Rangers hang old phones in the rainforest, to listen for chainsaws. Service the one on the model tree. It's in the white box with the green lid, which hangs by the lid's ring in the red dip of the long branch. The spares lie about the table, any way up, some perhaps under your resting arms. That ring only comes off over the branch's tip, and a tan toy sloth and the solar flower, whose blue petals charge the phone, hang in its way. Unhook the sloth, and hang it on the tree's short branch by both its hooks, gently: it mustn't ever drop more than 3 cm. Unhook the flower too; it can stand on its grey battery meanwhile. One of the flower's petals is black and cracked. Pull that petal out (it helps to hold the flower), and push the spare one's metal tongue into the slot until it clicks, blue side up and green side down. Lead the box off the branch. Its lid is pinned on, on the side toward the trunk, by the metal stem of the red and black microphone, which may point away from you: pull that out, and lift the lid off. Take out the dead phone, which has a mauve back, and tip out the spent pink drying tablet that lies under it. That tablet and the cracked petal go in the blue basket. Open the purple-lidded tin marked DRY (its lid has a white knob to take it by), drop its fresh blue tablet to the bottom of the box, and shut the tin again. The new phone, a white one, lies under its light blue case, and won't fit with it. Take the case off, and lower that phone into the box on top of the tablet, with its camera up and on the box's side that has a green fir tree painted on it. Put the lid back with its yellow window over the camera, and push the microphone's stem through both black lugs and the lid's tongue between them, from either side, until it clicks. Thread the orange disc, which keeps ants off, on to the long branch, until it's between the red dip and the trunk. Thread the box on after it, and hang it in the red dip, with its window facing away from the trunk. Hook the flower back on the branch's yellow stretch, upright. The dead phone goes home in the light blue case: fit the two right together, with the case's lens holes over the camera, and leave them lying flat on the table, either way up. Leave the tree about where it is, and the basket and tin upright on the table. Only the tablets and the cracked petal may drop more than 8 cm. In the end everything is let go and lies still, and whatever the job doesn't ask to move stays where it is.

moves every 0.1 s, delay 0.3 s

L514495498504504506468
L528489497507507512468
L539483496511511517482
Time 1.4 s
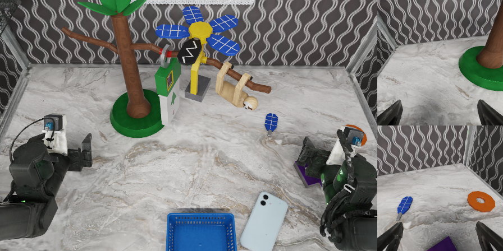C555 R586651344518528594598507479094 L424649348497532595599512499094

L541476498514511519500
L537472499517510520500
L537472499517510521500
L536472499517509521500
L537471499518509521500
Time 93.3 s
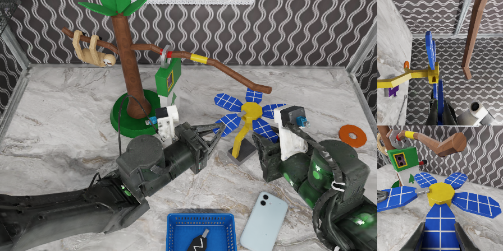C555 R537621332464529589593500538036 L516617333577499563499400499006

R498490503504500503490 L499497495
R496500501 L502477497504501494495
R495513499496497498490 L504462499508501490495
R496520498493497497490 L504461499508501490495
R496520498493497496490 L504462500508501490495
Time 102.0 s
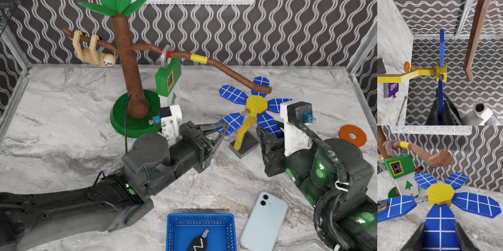C555 R539618334466525591594501534036 L518617334577500564500400501006

L501498498
L501498498
L501499499
L501498499
L501499499
L501498499
L501499499
L501499499
L499499497
L497499496
L498499496
R503500501 L499498497
R512499505501506499490 L500499497
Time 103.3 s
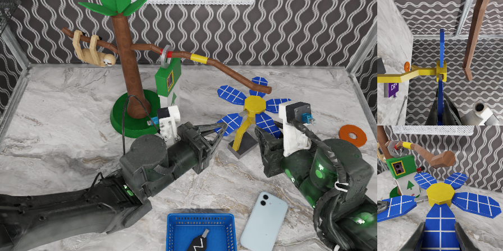C555 R538618333465524590593502536036 L517617333577500564500400500006

R516499507501508499490 L501499496
R516499507501508499490 L501499496
R515499507501508499490 L501499496
R514499506501508499490 L501499496
R513499506501507499490 L501499496
R512499505501507499490 L501499497
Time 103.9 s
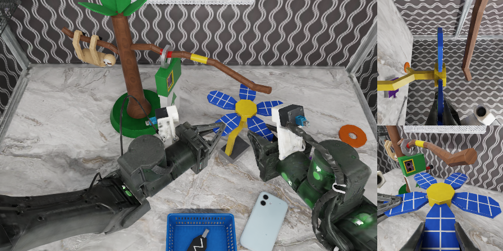C555 R534618331458525587591503542036 L516617333576500565500400500006

R511500505501507499490 L501500497
R511500505501506499490 L501500497
R509500504500505499490 L501501498
R502500501
R494501498 L496505506499497501495
R491500497500495501490 L494508510498495502495
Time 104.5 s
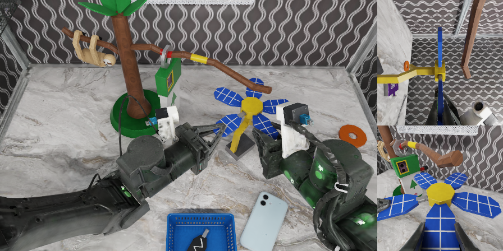C555 R538618333465525590593501536036 L517616331578499563499400500006

R491499497500496501490 L494509510498495502495
R492499498500496501490 L495508508498496502495
R494499498500497501490 L496508507498496502495
R495499499 L497508506498497502495
R496499499 L498508505498498502495
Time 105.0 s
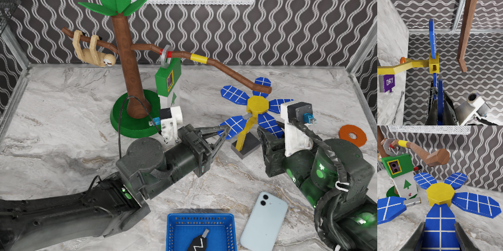C555 R540618334468525591594500533036 L518614330579497561498400498006

R497499500 L499508503498499502495
L500507502
L501506501
R501498501 L501505500
R501497501 L501503500
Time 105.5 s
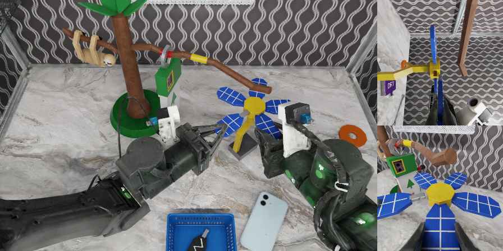C555 R538618333465525590593501536036 L517615331577498563498400499006

R501497500
R501497501
R501498500
R501498500
R501498500
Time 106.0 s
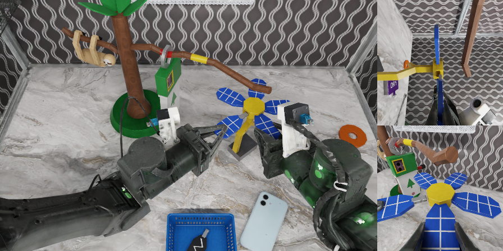C555 R538618333465526590593501536036 L517616331577500563500400500006

R501498500 L500501500
R501498500 L500501501
R500498500 L499502501
R500498500 L498502501
R500498500
R500498500
R500498500 L500498498
R500498500 L500498498
L500497499
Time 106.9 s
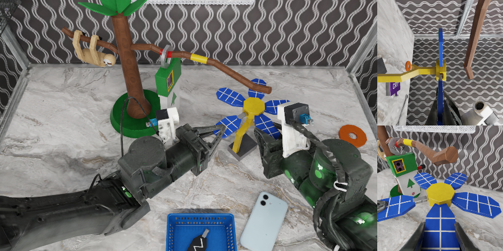C555 R538618333465526590593501536036 L517618332577501564500400501006

L500497499
L500497500
L500498500
hold
hold
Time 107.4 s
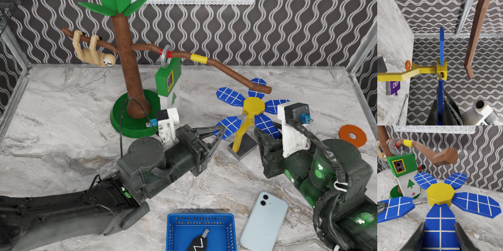C555 R538618333465525590593501536036 L517618332577500563500400500006

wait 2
L502500501
L503500503
L505500504
L506497505
L505493504
L504489503
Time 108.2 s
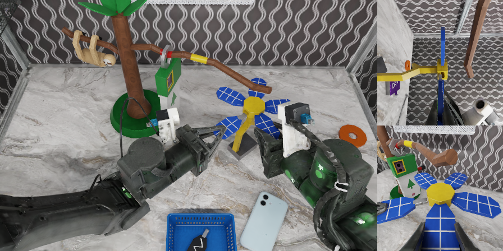C555 R538618333465525590593501536036 L517618332578500563500400501006

L504487503
L504487503
L504487503
L503490502
R500502500 L502493501
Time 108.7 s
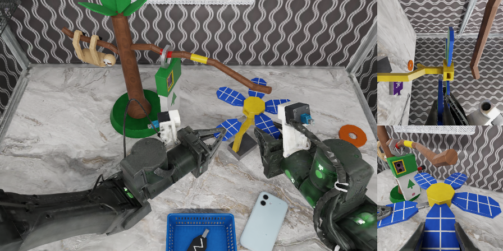C555 R538618333465525590593501536036 L517620333578502563501400501006

R500505500 L501495501
R500506500 L501496500
R500506500 L501496500
R500505500 L500496500
R500505500 L500497500
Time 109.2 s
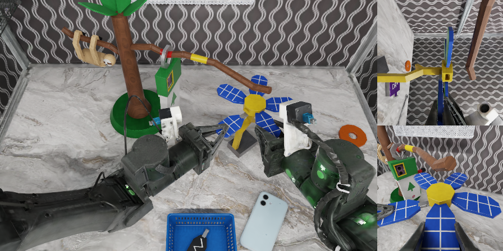C555 R538617333465523591593501536036 L518618333578501563500400501006

R500505500 L500497500
R500505500 L500497500
R500505500 L500497500
R500505500 L500497499
R500506500 L500497499
R500505499 L500497499
R500506499 L500497500
R500505499 L500497500
R500505499 L500497500
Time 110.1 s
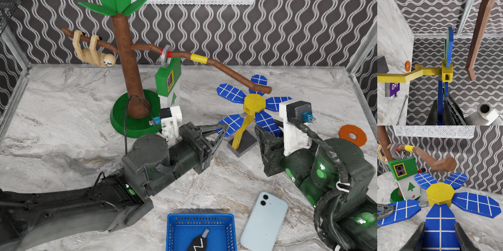C555 R538616333465523591593501536036 L518618333577501563500400501006

R500505499 L498498498
R500505499 L496498497
R500505499 L494498495
R500505499 L493498494
R500505499 L493498494
R500504499 L493497494
L494495494
L494495494
L494494495
L494494495
L495494495
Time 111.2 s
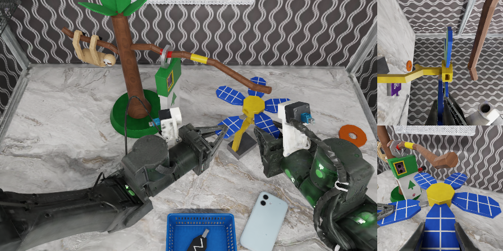C555 R538617333465525590593501536036 L518619333577502563501400502006

L497494497
L498495499
R501495501 L500508500
R500489502505500502490 L502520502495500505495
R500487502505500502490 L502522502495500506495
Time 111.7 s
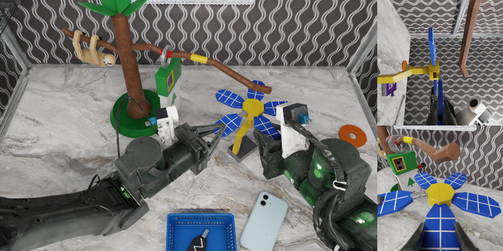C555 R538620333465528589593501536036 L516614332577496563497400498006

R499488502505500502490 L502521502495500506495
R499488502505500502490 L502520502495500505495
R500489502504500502490 L501517502496500504495
R500492501503500502490 L501513501497500503495
R500495500 L500507500
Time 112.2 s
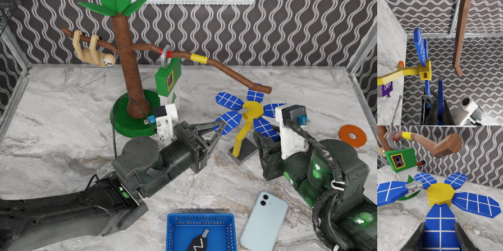C555 R538620333465528589593501536036 L516613332577495563496400497006

R499497499
hold
hold
hold
hold
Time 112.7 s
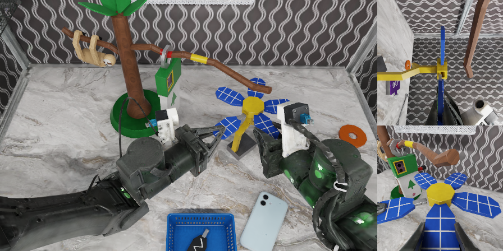C555 R538618333464525590593501536036 L516618332577500563500400501006

L500498500
L500498500
L500498500
L500498500
L500498500
L500497501
L499497501
L499497501
L499497501
L499497501
L499497501
L499497501
L499497501
L500497500
L500497500
L501497500
L501497500
L500497500
L500497500
L500497500
R500500500 L500496500
R500499500 L500495500
L500495500
R500498500 L500494500
L500494500
L500493500
L500493500
L500492500
L500493500
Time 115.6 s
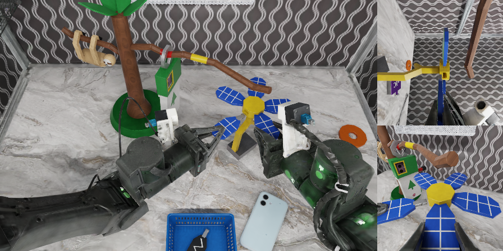C555 R538618333464524590593501536036 L516618332578501563500400501006

R500497500 L500495500
R500496501
R500496501
R499495501
R499495501
